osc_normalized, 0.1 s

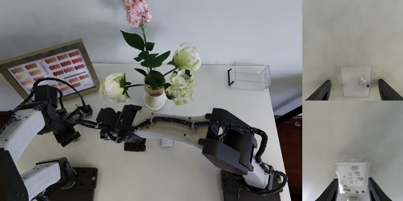R 129 78 29, 0 -2 -100, 100 -2 0, 46. L 167 326 14, 5 -7 -100, -82 -58 0, 75. Camera -19 27 791, 37 1 -93, 1 -100 0

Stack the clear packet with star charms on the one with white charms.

[0.001, 0.001, 0.007, 0.000, 0.000, 0.000, 0.23, 0.003, -0.001, 0.007, -0.001, -0.010, -0.003, -0.61]
